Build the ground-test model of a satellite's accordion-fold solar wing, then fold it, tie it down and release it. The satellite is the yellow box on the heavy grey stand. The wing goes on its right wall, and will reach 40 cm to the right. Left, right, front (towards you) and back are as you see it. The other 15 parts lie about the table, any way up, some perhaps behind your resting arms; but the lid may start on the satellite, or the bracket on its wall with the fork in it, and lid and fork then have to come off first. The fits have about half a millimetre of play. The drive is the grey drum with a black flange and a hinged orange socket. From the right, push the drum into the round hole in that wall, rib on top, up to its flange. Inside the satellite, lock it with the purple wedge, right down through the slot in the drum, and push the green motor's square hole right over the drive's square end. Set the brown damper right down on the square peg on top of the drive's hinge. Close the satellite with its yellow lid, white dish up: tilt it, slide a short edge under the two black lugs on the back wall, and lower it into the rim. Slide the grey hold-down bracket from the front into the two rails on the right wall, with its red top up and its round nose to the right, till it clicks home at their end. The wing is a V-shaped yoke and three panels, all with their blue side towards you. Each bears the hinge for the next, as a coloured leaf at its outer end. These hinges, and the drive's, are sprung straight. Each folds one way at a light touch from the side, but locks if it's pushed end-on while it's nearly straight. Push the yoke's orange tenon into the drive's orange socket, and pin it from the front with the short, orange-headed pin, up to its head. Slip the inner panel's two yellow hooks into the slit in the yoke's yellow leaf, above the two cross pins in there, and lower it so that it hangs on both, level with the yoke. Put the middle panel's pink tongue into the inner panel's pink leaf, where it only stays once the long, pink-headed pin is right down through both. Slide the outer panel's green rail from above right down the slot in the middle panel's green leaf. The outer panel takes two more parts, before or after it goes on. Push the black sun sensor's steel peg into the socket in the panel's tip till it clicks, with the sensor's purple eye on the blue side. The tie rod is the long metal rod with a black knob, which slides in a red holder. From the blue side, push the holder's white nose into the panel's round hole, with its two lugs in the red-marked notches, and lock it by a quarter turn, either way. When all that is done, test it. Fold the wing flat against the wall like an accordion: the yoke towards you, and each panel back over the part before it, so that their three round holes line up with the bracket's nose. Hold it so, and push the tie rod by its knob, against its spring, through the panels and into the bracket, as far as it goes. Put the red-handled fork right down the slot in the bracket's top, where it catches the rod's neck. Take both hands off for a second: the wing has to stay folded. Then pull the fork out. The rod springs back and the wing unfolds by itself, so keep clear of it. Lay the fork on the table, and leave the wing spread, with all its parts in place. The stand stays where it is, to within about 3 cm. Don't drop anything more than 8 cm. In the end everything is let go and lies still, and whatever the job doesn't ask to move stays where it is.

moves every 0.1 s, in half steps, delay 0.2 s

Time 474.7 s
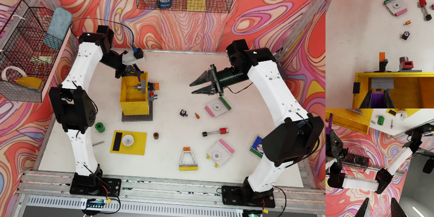C562 R525642344408537489521525406026 L476666381571570506503505400015

L500506490492500499490
L500506490492500499490
L500506490492500499490
L500506490492500499490
L500506490492500499490
L500506490492500499490
L500506490492500499490
L500506493493500498490
L499506496
L499506498
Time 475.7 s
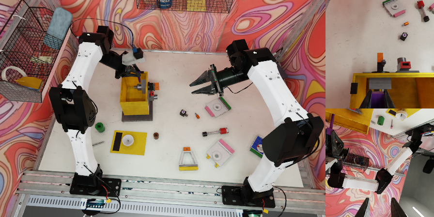C562 R525642344408537489521525406026 L476666380572570504503503400015

L500504500
L500504500
L500504500
L500504500
L500504500
L500504500
L500504500
L500504500
L500504500
L503508500
L503512500498502501490
L503514500
L503516500
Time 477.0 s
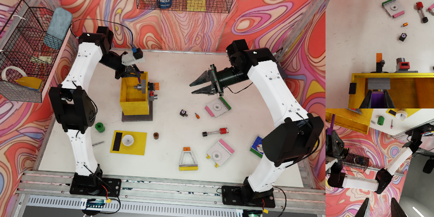C562 R525642344408537489521525406026 L476666379572569504503502400015

L503518500
L504518502
L504516505
L504512505
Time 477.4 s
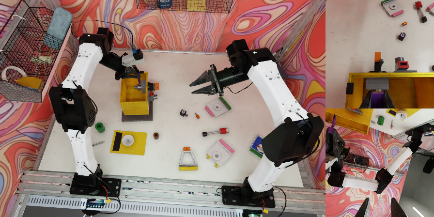C562 R525642344408537489521525406026 L476667379572569502503500400015

L504512505
L504512505
L505508506
L505506506
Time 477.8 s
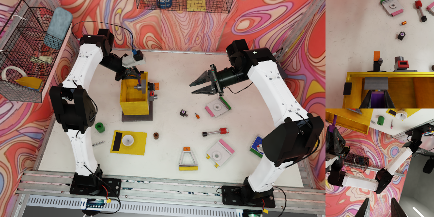C562 R525642344408537489521525406026 L476669379572569502503500400015

L504504505
L504504505
L504504505
L504504505
L504504505
L504504505
L504504505
L504504505
L502504503
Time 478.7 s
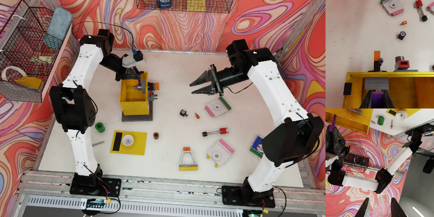C562 R525642344408537489521525406026 L476669379572569502503500400015

L504504502
L503504500
L503504500
L503504500
L503506500
L503504500
L501504502
L500506500
L500506500
L500504500
L502504499
L502504499
